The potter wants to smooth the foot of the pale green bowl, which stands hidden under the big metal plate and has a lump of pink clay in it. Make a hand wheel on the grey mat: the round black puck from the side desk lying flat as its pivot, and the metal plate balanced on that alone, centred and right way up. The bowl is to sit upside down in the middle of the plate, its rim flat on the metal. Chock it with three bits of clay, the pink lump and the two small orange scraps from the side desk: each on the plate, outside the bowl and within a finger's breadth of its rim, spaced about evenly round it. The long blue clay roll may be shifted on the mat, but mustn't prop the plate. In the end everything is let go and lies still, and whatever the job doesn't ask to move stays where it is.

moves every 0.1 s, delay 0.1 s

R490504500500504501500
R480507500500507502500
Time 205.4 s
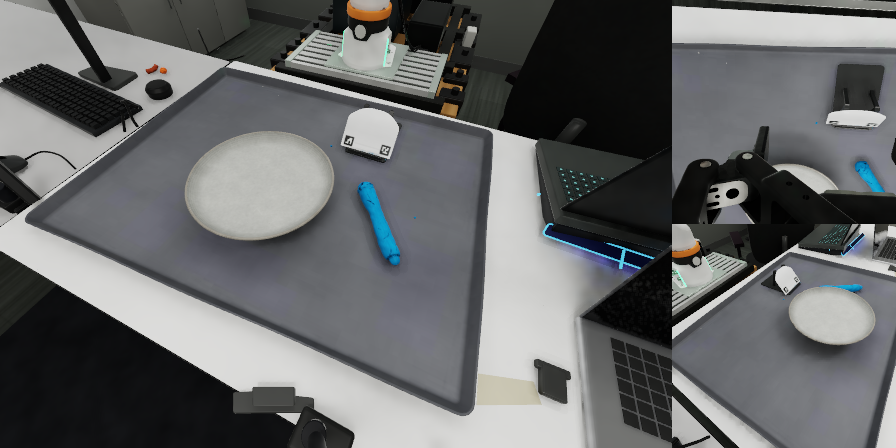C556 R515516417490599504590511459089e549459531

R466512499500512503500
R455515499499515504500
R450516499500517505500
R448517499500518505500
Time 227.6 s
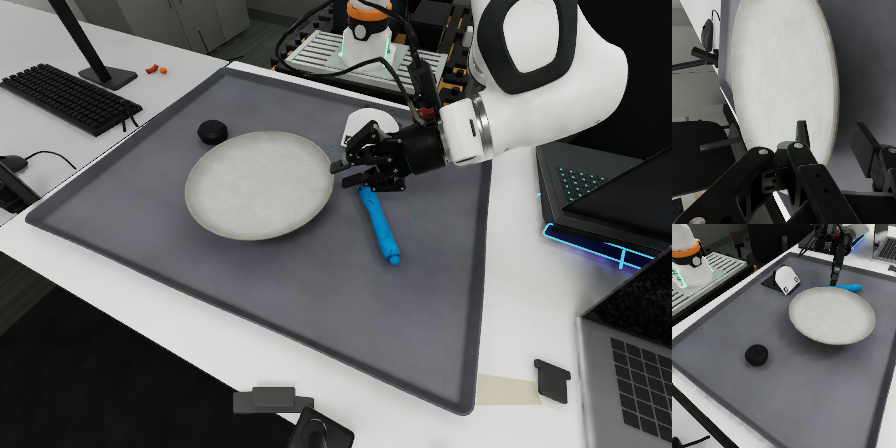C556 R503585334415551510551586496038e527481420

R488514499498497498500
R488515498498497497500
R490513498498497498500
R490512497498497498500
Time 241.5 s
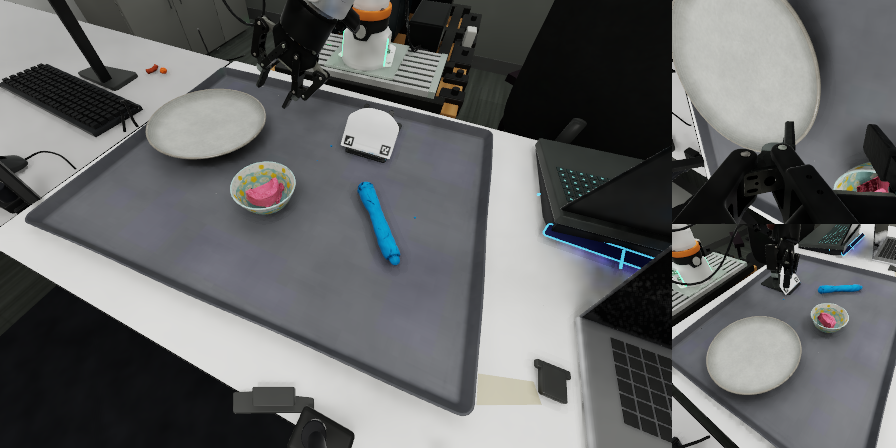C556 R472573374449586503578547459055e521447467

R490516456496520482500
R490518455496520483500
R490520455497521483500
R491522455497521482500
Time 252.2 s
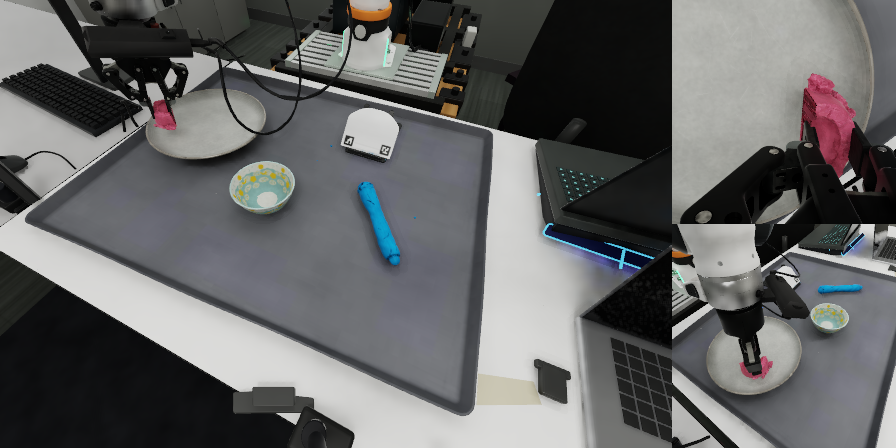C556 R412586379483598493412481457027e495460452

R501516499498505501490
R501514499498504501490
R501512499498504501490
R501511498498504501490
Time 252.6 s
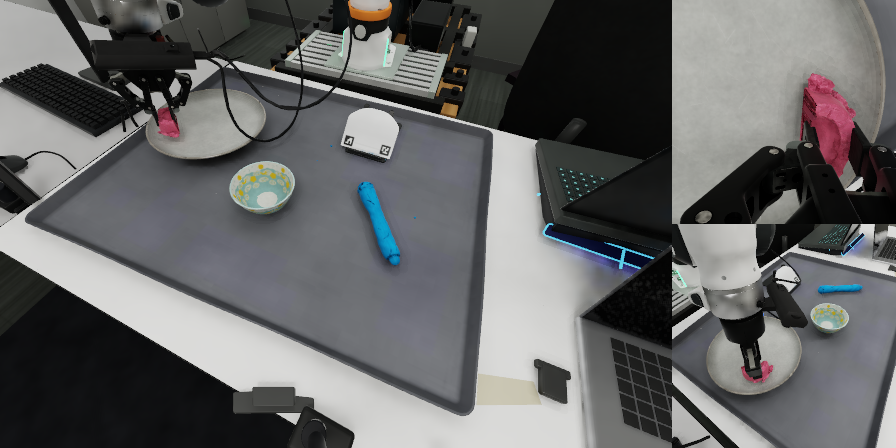C556 R411591380483598493411481459027e494462450

R501511499498504501490
R501511499498503501490
R501508498498503501490
R501506499498503501490
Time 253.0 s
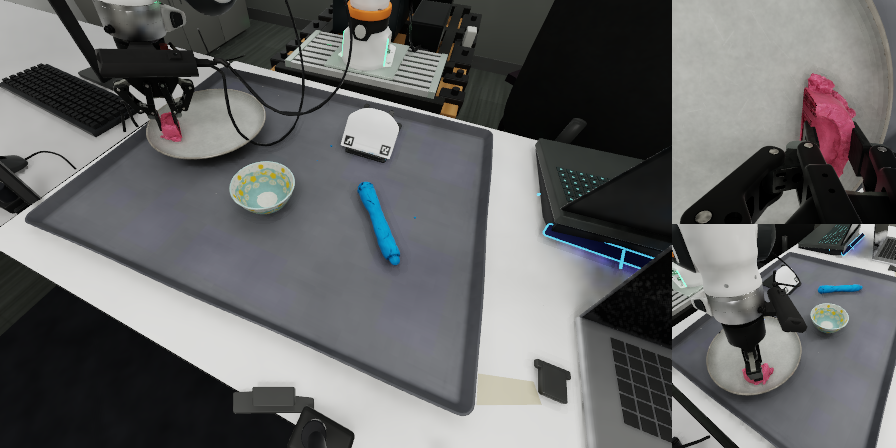C556 R411594380483598493411481459027e493463449

R501503498498503501490
R501501498498503501490
R501501499498503501490
R501501499498503501490
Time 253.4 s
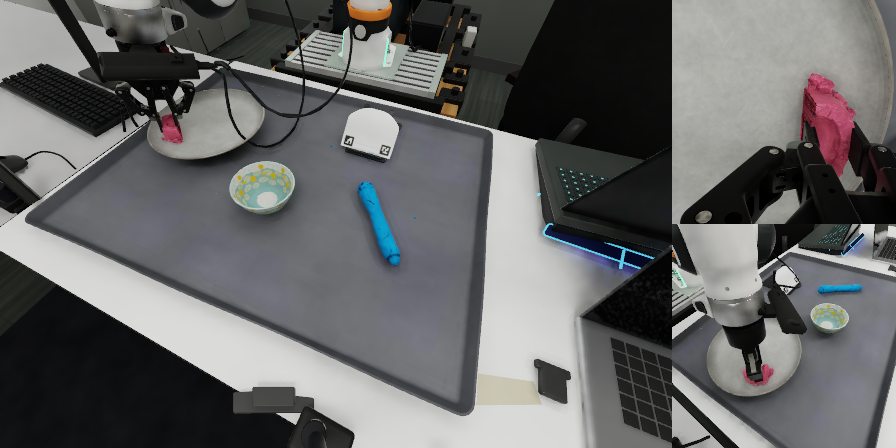C556 R411594379482598493411481460027e493463449

R502501499
R502501500
R502501500500501500514
R502500500500500500506
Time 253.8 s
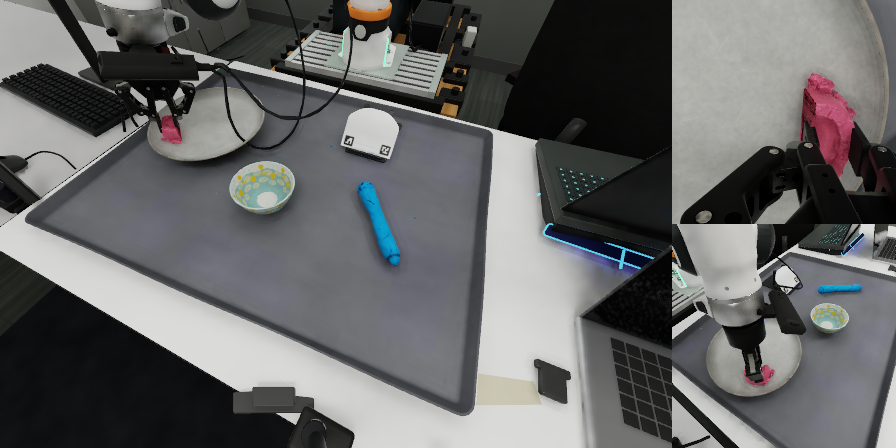C556 R411595379481598492410480462027e493463449

R502500500500500500506
hold
hold
hold
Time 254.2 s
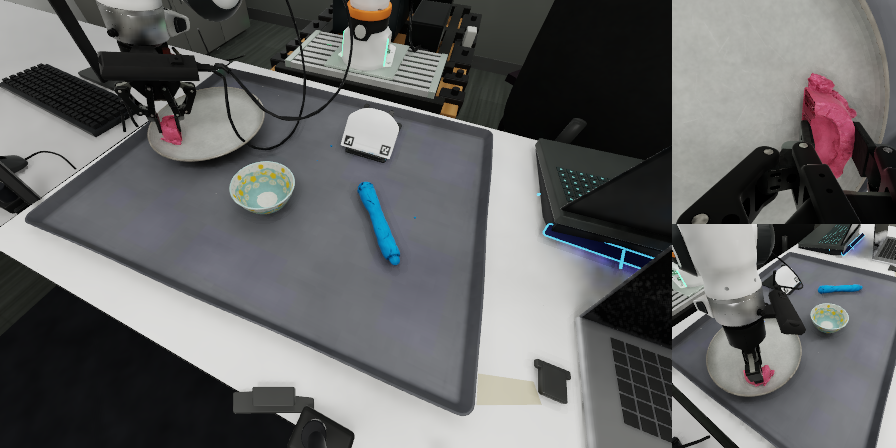C556 R411595379481598491410480463033e493463449

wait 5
R500499501501500500507
R500499501501500500507
R500499501501500500517
R500499501501500500512
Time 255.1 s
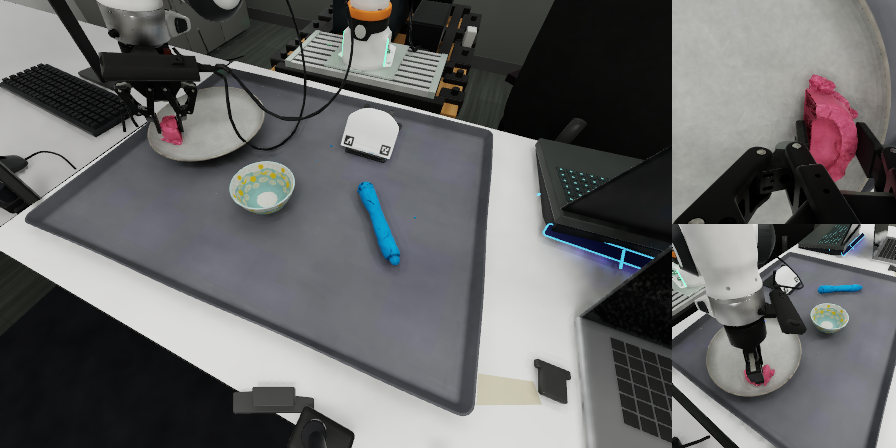C556 R412595379482598491410480463041e493463449

R500498501501500500510
hold
hold
hold
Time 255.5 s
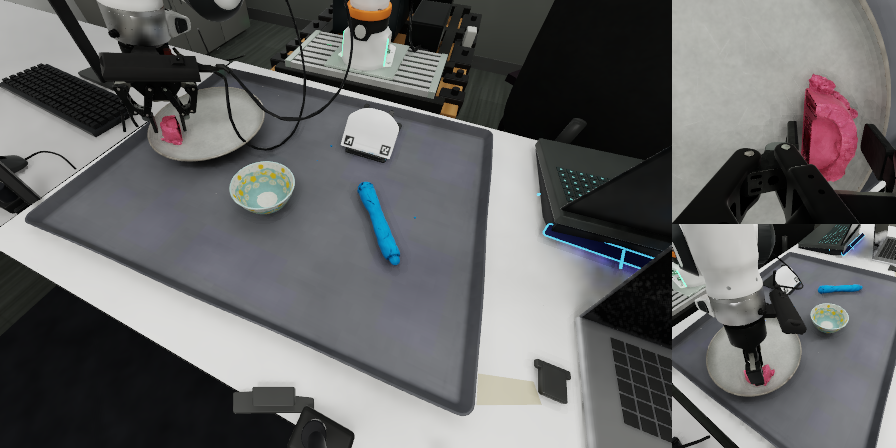C556 R412595379481598492410479462052e493463449

hold
hold
hold
hold
hold
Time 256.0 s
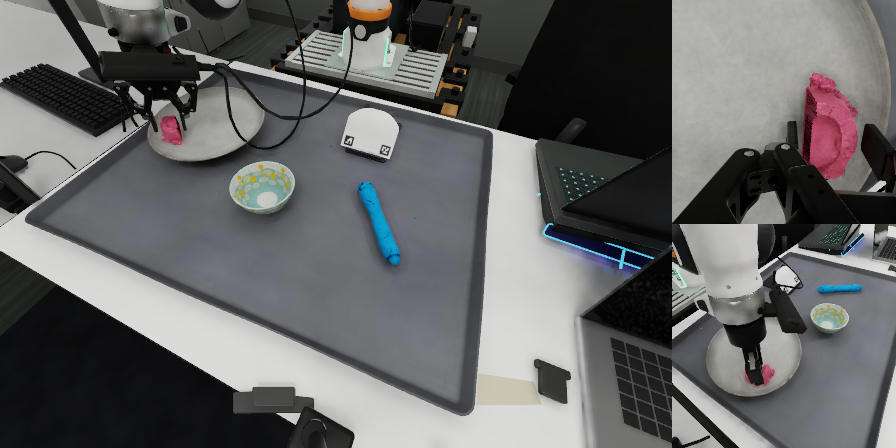C556 R412594379482598492410480462052e493463449

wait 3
R499490499
R499480499
R503468498499495501481
R507459496499491501481
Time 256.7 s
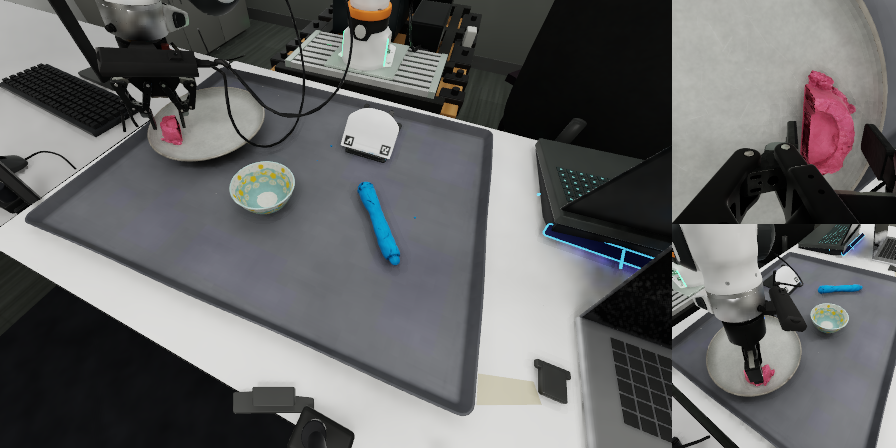C556 R412592379482598492410480462051e494462450

R515459495498483500483
R523462494498477499493
R527469494498473499500
R528475494497471498500
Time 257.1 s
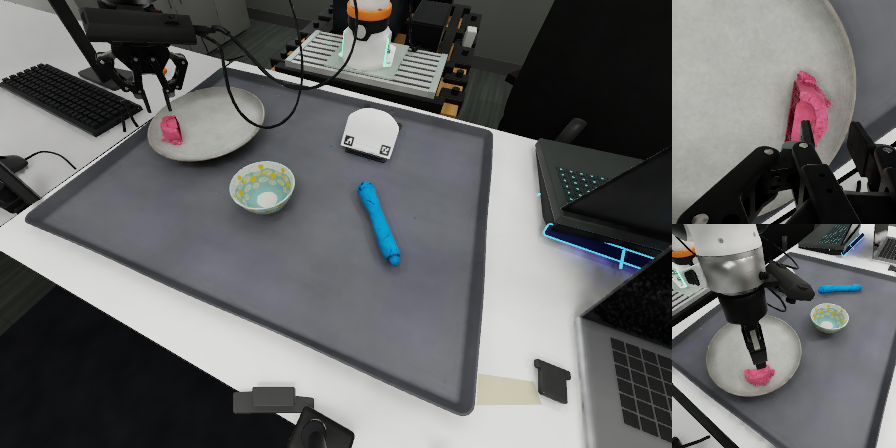C556 R414579377481598489416478450033e498457455

R526481493496470498500
R524485493496470498500
R523489492496471498500
R522491492496471498500
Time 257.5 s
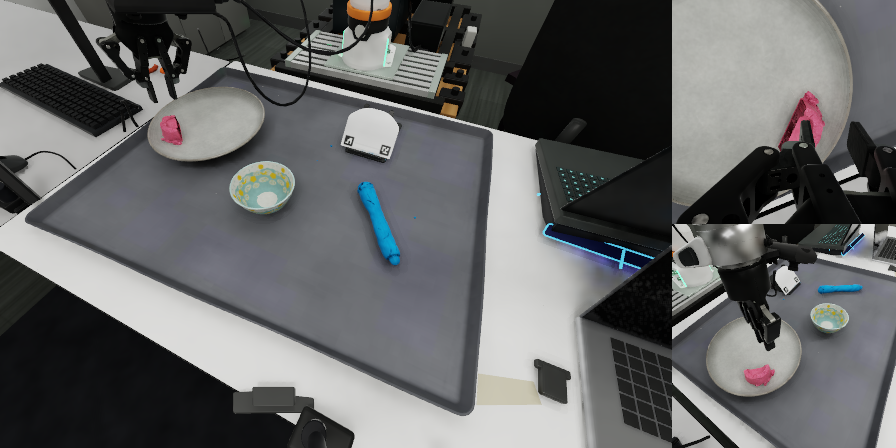C556 R422572373486597482436478426033e502453460

R520493491496470498500
R519494490496470498500
R517495489496470498500
R517497488496471498500
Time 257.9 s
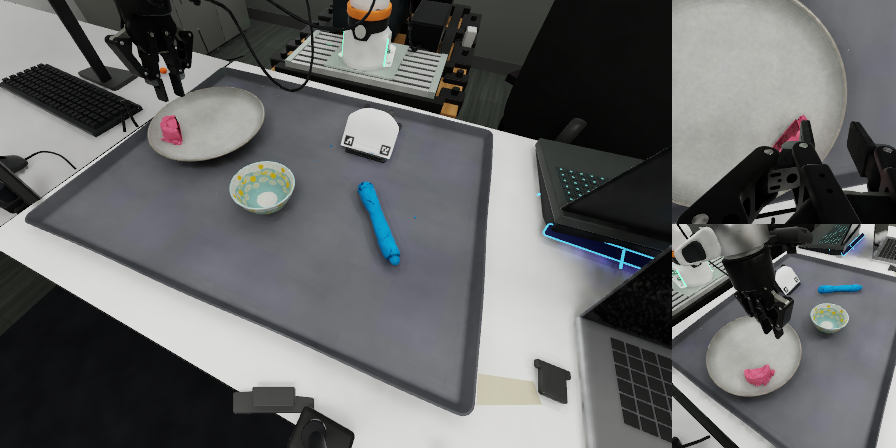C556 R427571370493597478456477413033e503452462

R515498487495471499500
R514498485495471499500
R513499484495471498500
R511500483495471498500
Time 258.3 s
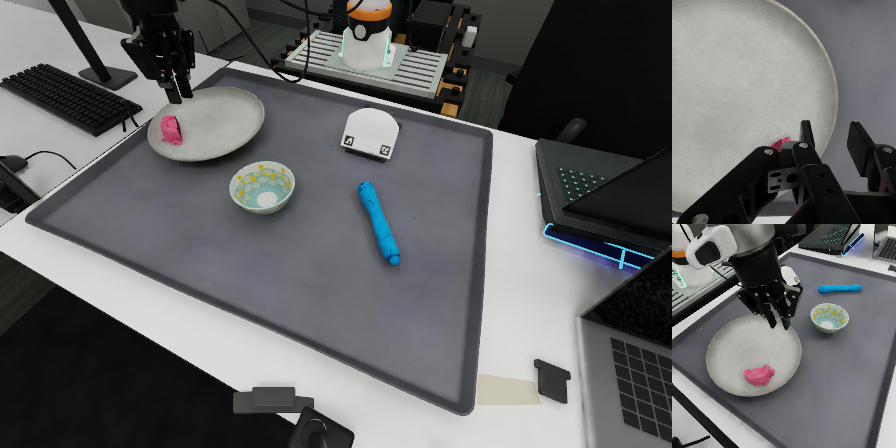C556 R433570367500597475482476405033e503452462

R510502481495471498500
R509505480495471498500
R508508478494471498500
R507510477494471498500
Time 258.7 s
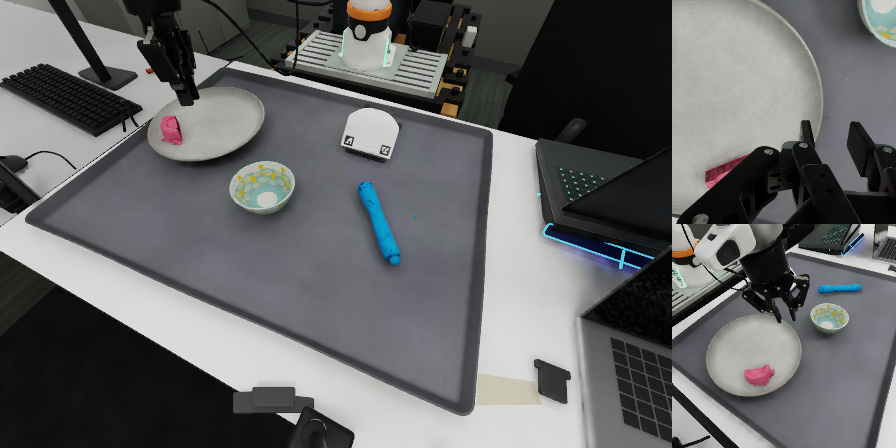C556 R438569364507597475510475404033e502453462

R506511476494471497500
R506511475494471497500
R506512474494471497500
R506513473494471497500
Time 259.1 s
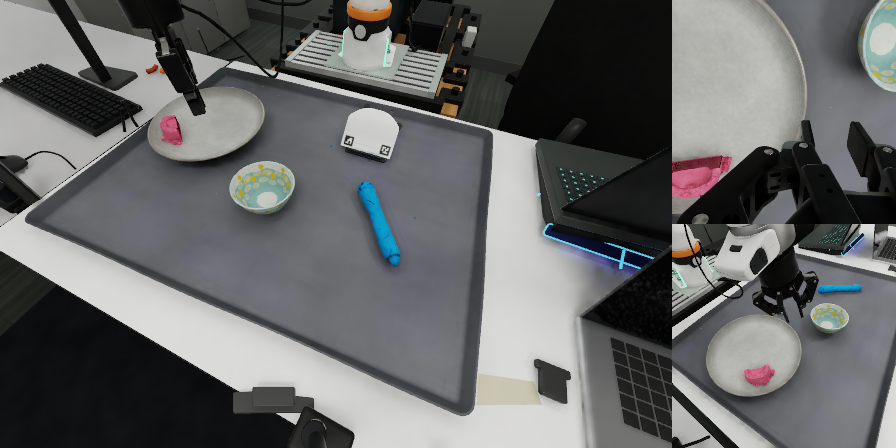C556 R443572360515596477536473411033e499455459

R506514473493471497500
R505514473493471497500
R505515473494471497500
R504516472494471497500
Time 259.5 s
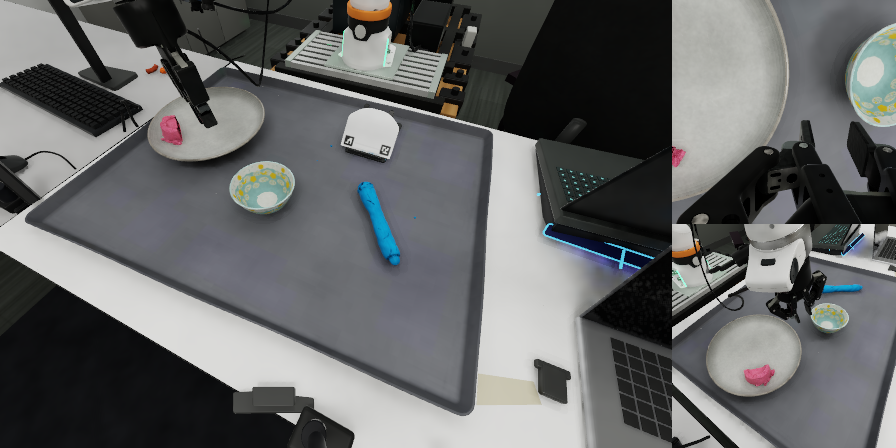C556 R447574355523595480559470425033e495458455

R503517472494470498500
R502518472494471498500
R499515477495479499500
R498514479495481499500
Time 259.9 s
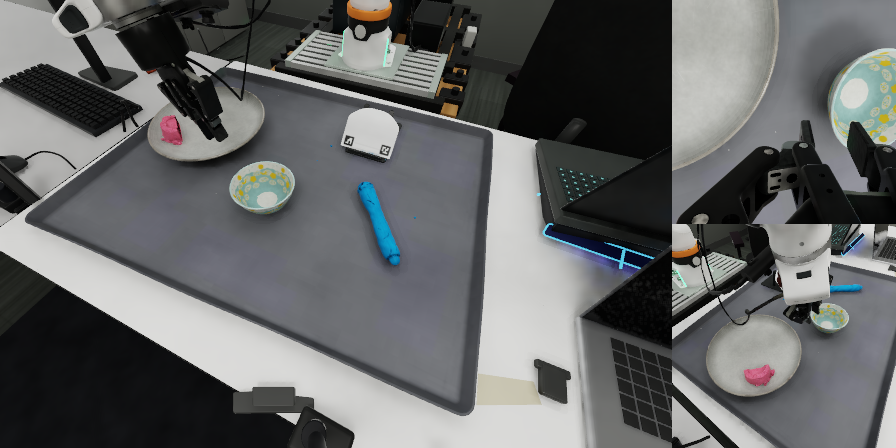C556 R451578349530594486578467447033e491463451

R498513480495482499500
R498512481496483498500
R498511482496485498500
R498511482496487498500
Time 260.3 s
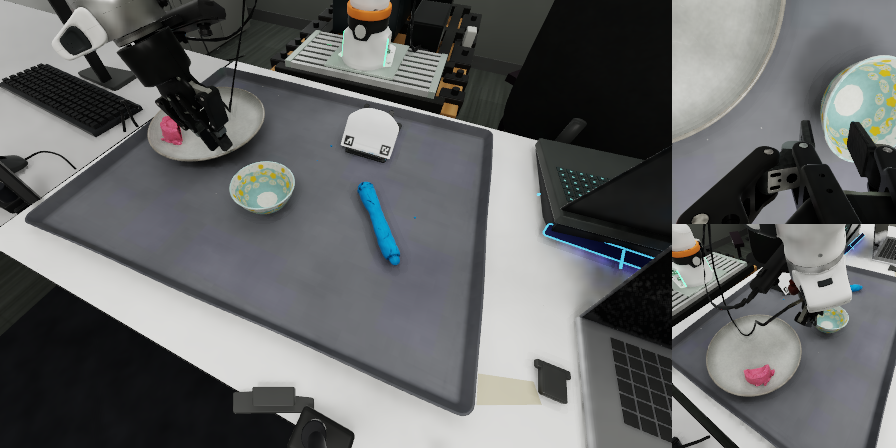C556 R453580347532594489584467458033e488467448

R498511482496487499500
R499511483496487499500
R499511482496487499500
R498510484496490499500
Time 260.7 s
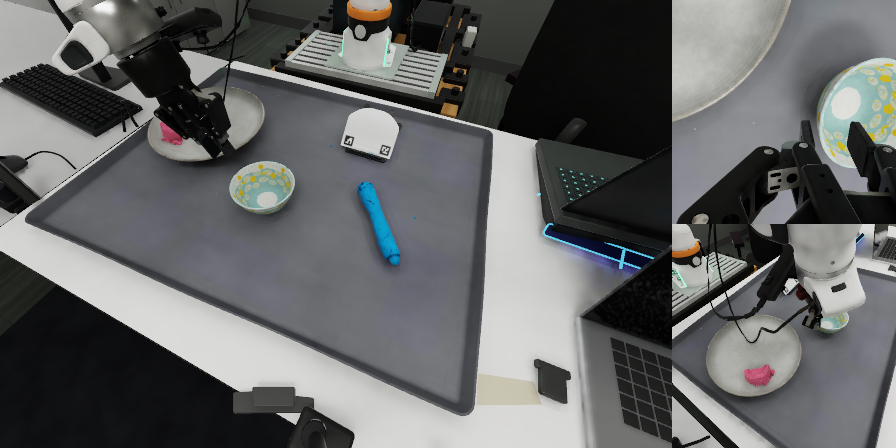C556 R453582345533594492588466467033e486469446

R497508486496493499500
R496507489496495499500
R496505490497496499500
R497505491497497499500
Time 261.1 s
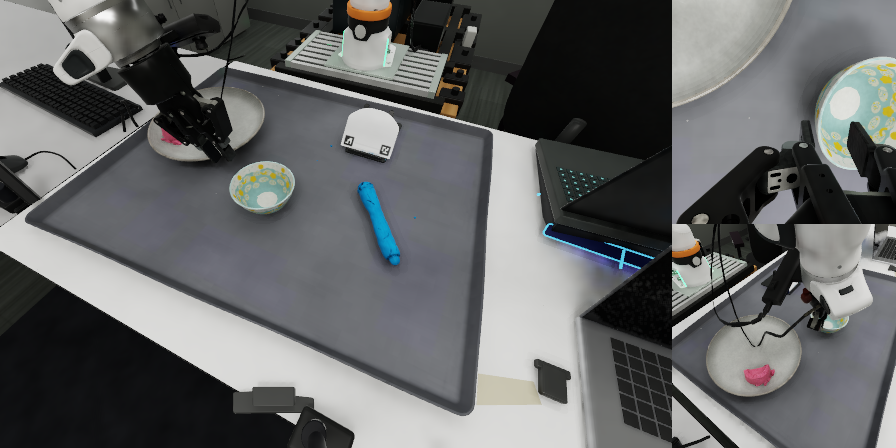C556 R454583344534594492590466472033e486471444

R497505491497497499500
R497505492497498499500
R498504494
R499502496
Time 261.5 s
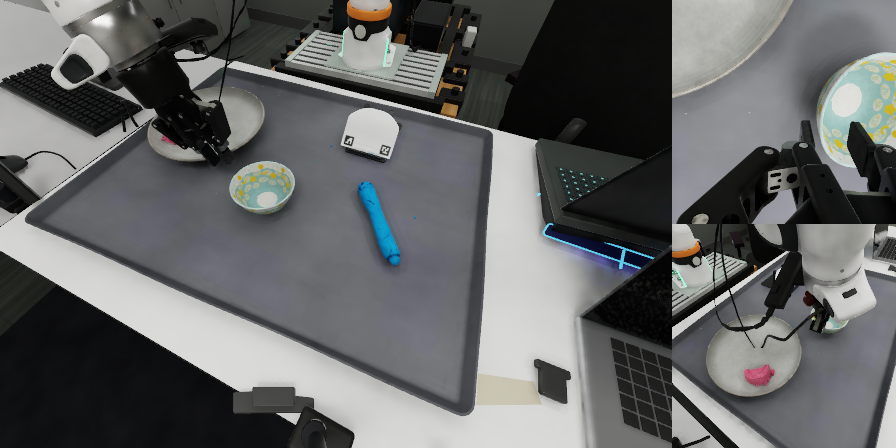C556 R453584342534594492590465474033e485472444

R499500497
R500498498
R500498499
hold
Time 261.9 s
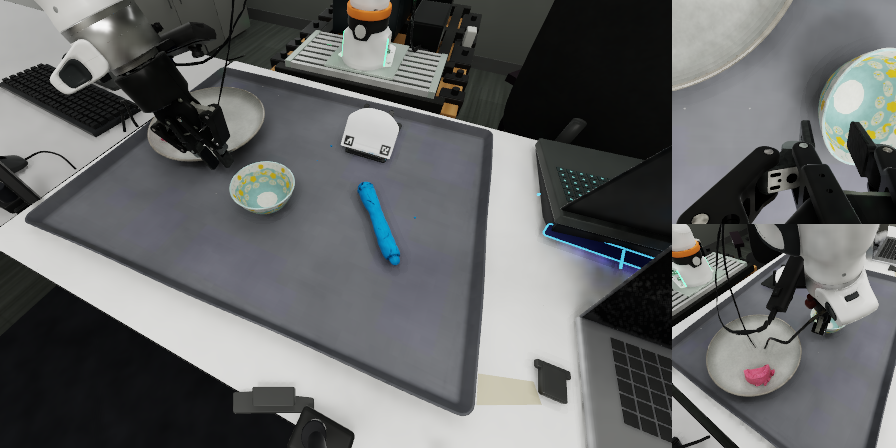C556 R453585341534593491590465475033e484473443

hold
hold
hold
hold
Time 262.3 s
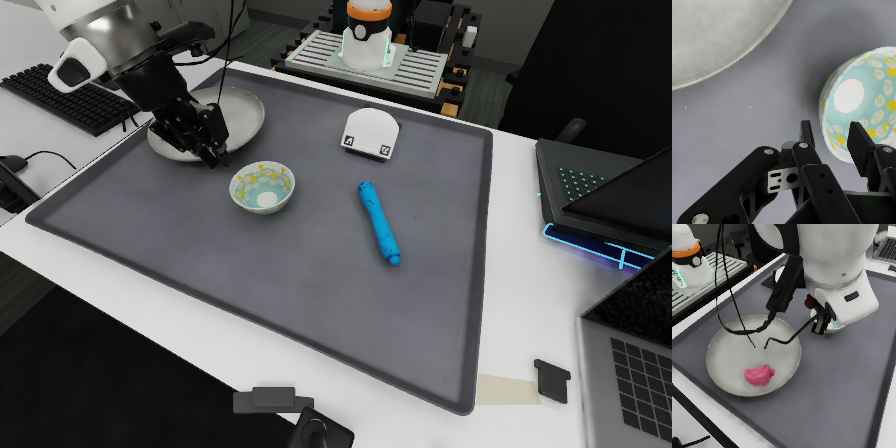C556 R453584341535593491590464475033e484473443

hold
hold
R503506500
R506513500
R508519500
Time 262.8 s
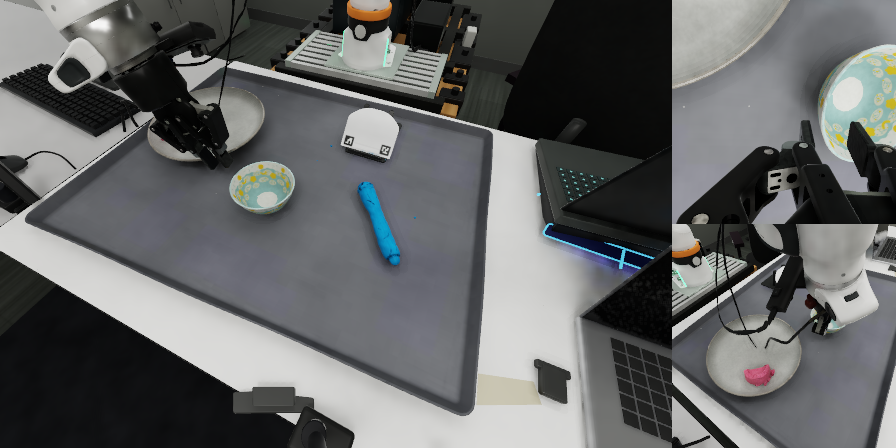C556 R453585341535593490590464475033e484474443

R510522499
R507518499
R507516498
R506514497
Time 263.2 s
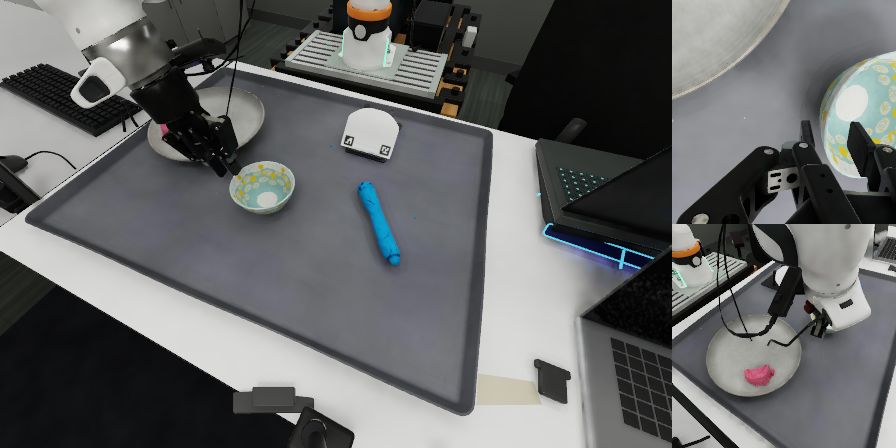C556 R455590341535593490590463475033e483475443

R506514497
R505511497
R505511498
R504510498
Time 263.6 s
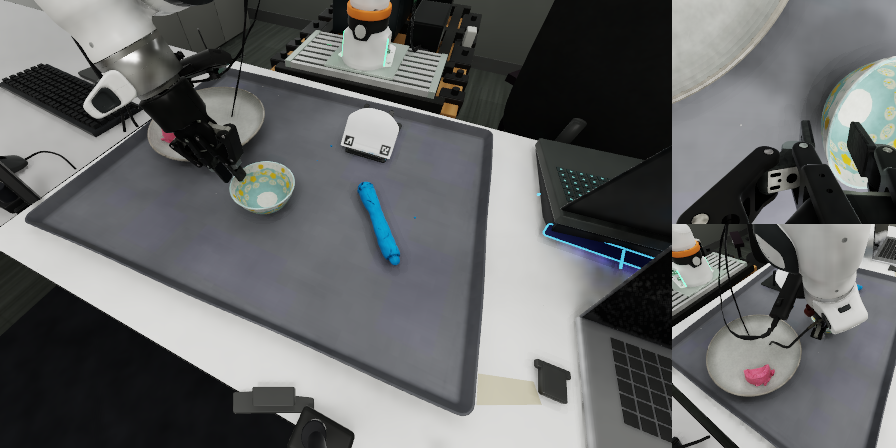C556 R456593341535593490589463475033e483476442

R504511498
R505511498
R505511498
R504509498
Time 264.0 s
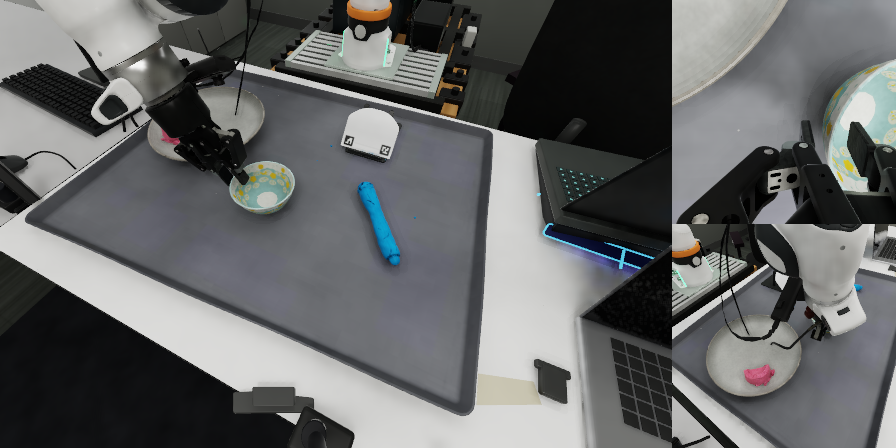C556 R457595340535593490589463475033e483476441

R502506498
R501504499
R501503499
R501503499
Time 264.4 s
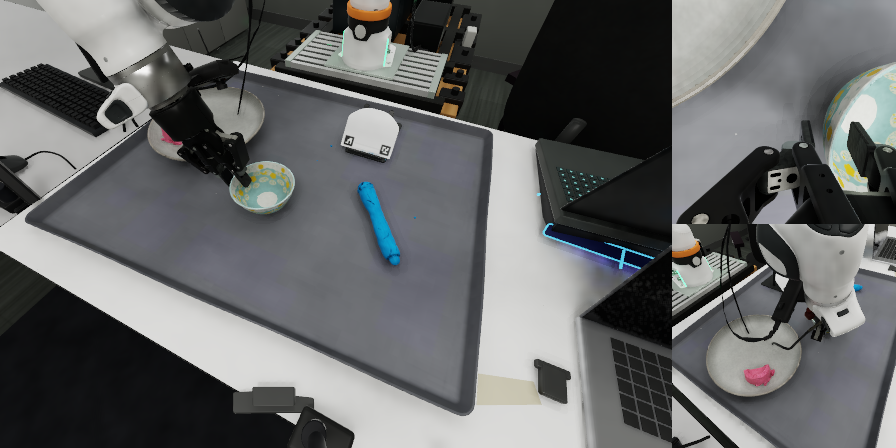C556 R458596340535593490589463475033e483477441

R501503499
R500503499501499501468
R499503500501500501468
R498502500501500501470
R498501500500500500481
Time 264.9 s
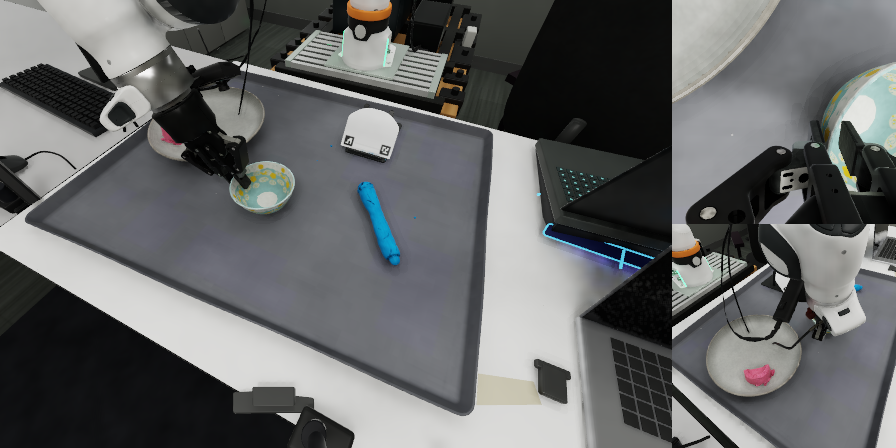C556 R459597340535593490590464475015e483477440

R498500500500500500490
R499500501500500500495
R499500500500500500495
R499500500500500500495
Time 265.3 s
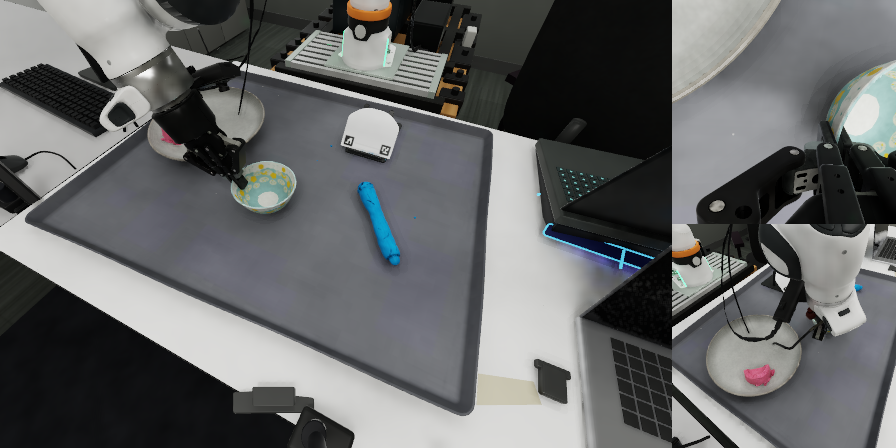C556 R458597340535593490590464475006e484477440

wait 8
R497491500501500503495
R495481500502500507495
R490471500505500514495
R487463500507500520495
R485461499508501525495
R485463499508502526495
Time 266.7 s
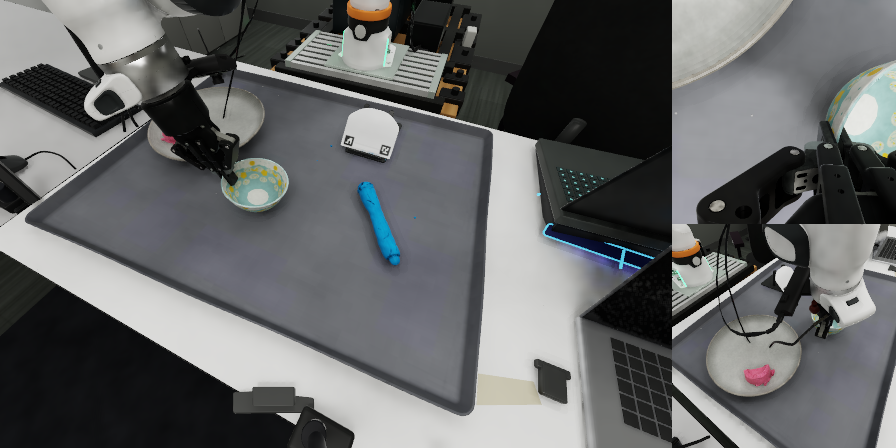C556 R454592339523597494594476476006e487475439

R483468500508502527495
R481472501507503527495
R480475501507503527495
R479475501506503527495
